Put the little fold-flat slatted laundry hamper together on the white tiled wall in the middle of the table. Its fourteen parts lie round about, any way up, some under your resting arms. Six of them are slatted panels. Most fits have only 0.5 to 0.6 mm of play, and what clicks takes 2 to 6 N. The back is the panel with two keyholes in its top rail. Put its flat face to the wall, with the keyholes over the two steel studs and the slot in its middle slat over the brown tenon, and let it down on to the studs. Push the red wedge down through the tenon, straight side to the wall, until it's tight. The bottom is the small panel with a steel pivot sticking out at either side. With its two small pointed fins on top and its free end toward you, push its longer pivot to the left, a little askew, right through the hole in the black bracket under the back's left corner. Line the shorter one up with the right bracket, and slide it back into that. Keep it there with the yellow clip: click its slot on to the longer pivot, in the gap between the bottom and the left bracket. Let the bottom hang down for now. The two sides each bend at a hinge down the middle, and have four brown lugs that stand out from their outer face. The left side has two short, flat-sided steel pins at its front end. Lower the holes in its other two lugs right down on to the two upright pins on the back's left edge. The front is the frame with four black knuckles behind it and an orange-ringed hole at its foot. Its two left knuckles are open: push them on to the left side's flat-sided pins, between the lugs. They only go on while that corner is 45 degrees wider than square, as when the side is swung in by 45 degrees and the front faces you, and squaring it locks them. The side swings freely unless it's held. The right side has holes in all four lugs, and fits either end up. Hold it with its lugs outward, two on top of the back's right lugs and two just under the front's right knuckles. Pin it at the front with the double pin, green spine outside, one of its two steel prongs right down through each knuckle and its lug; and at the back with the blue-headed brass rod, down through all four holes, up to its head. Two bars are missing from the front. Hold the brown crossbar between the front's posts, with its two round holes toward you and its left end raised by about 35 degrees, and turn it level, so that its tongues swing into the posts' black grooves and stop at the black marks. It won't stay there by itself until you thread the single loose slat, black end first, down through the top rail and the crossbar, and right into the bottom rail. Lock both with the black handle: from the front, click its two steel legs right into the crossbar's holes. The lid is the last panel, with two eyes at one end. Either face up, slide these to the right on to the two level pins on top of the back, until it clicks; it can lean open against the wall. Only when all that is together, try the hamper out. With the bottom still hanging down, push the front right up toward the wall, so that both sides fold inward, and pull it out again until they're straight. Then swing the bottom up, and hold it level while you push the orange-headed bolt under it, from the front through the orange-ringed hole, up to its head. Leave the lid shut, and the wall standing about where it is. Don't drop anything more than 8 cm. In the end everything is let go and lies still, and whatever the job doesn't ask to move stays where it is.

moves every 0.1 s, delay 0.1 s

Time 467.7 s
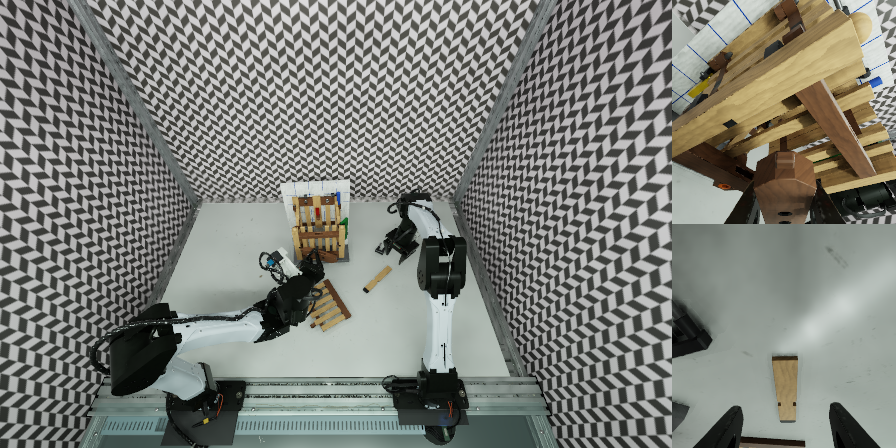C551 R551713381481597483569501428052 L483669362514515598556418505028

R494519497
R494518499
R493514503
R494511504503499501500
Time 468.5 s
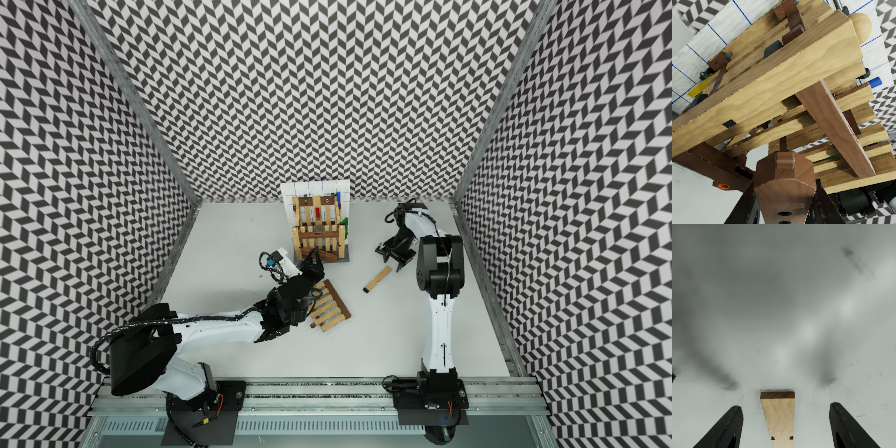C551 R550722379482597482569500428052 L483669362514515598556418505028

R494507501
R494507500
R494504501
R495502502
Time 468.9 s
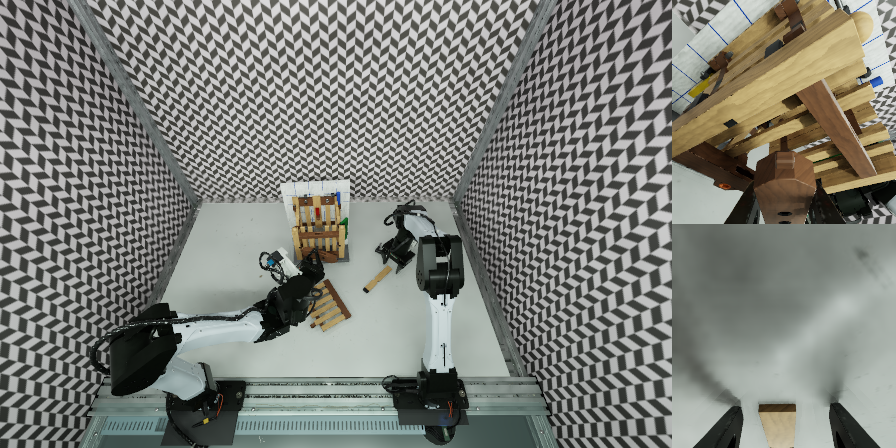C551 R550724379482597482570500428052 L483670362514515598557418505028

R495501502
R495501502
R495501502
R495501502
R495501502
R496501502
R496501502
R496501501
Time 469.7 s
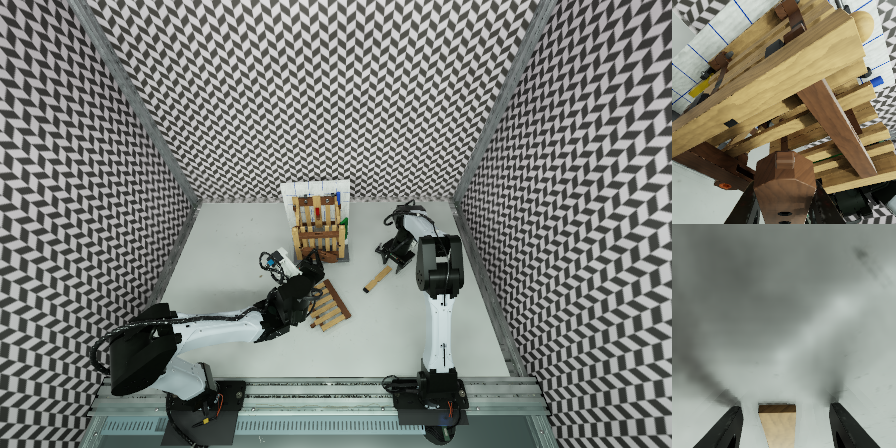C551 R550724379483597482570499428052 L483670362514515598557418505028

R497501501
R497501500
R498501500
R498501500
R498501500
R498501500
R498501500
R498501500
R498501500
hold
R498501500
R498501500500500501460
R498501500500500501460
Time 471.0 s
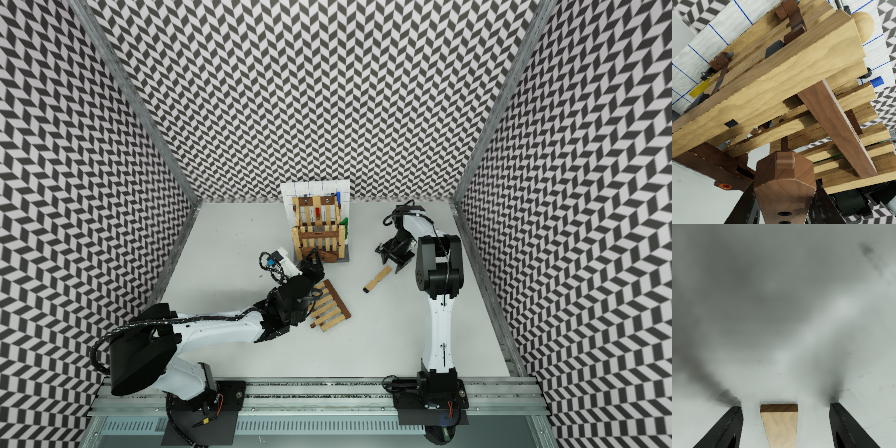C551 R549724378482597482570499428034 L483670362514515598557418505028

R499501501500500501467
R500501502501500500479
R500501502501500500479
R500501502501500500479
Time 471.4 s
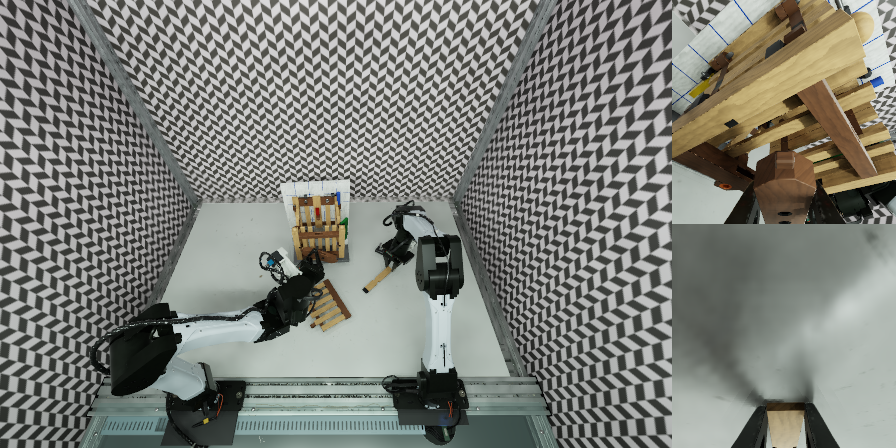C551 R549724378481597482570500428022 L483670362514515598557418505028

R500501502
hold
hold
R500501502
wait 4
R500501502
hold
R500501502
hold
hold
R501488495497500500490
R501474488494500499490
R501454490496499499490
R504436492498498498490
R502417495506496497490
R500402495512493497490
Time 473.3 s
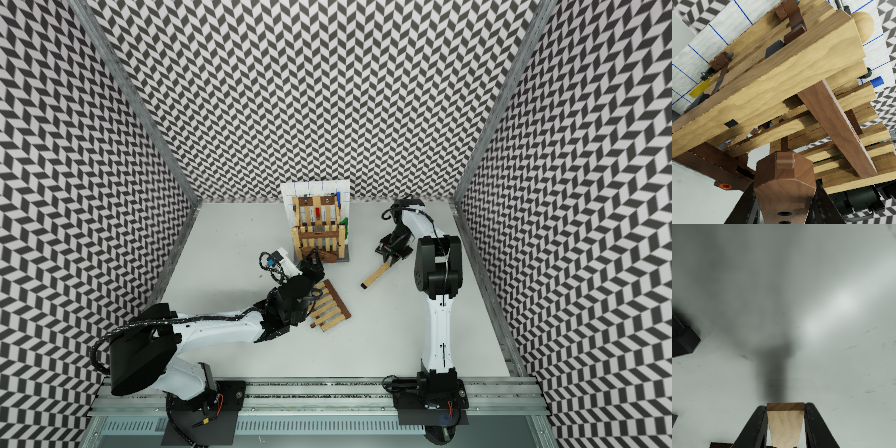C551 R546713380480597483571502429022 L483670362514515598557418505028

R491392493520489496490
R485389494526487496490
R482396486528482494490
R483403481530479492490
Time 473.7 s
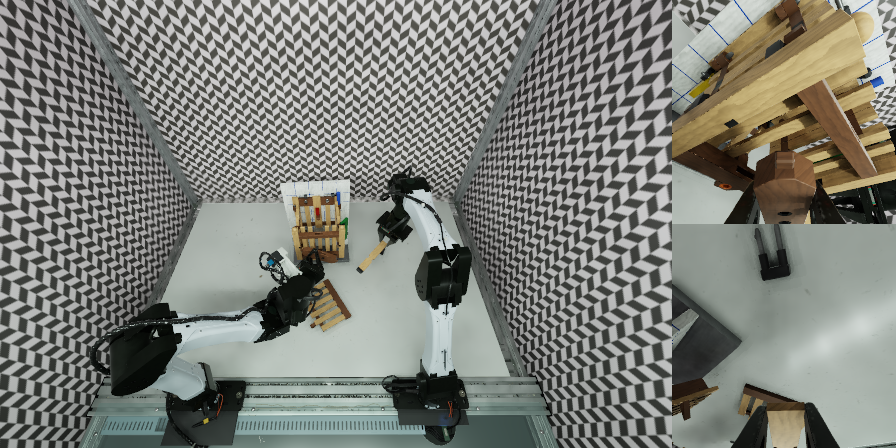C551 R537681382478597507579522443022 L483670362514515598557418505028

R483411473530475487490
R483414468531472484490
R484420464532470480490
R487426462532469477490
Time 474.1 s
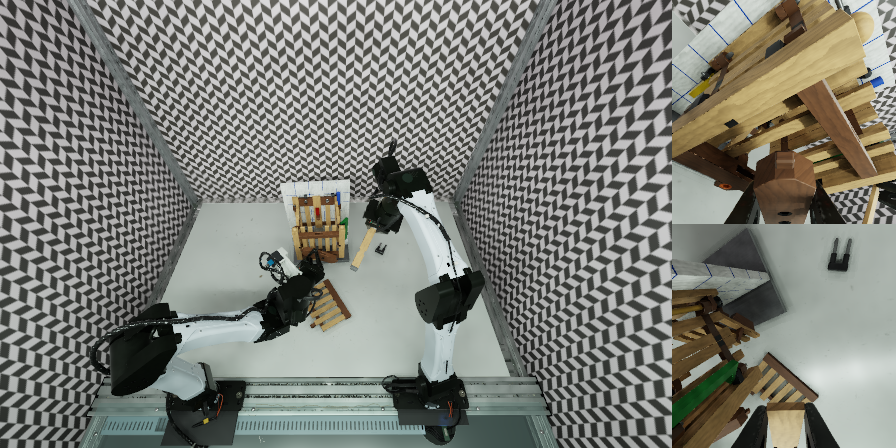C551 R524656374479593530593529478022 L483670362514515598557418505028

R487430464535470472490
R484430470540471468490
R473423490549481472490
R465414509557491479490
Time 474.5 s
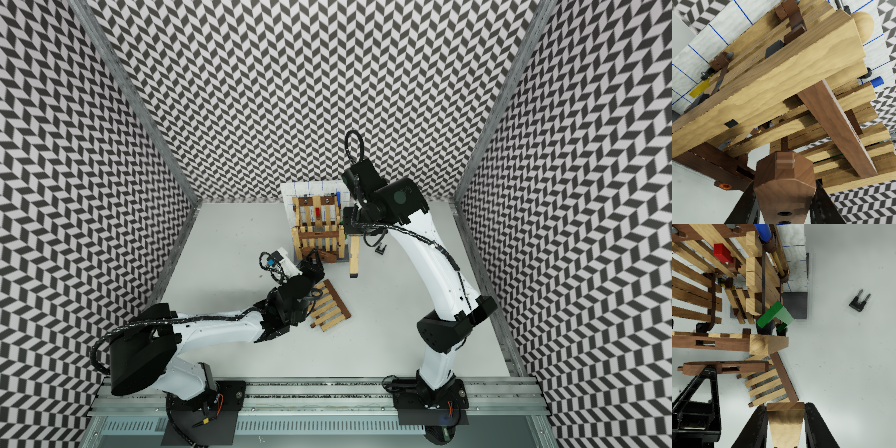C551 R509639360481583553597507523022 L483670362514515598557418505028

R467409526558506494490
R472407533556517506490
R483419533548524517490
R490430529542527523490
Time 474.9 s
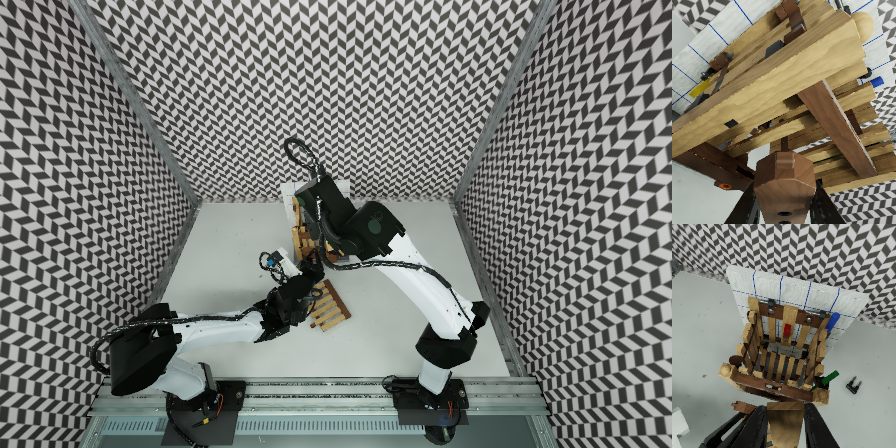C551 R490620364480548585596493527022 L483670362514515598557418505028

R498458522531524522490
R506475515524519520490
R517492508514514512490
R522499503508511506490
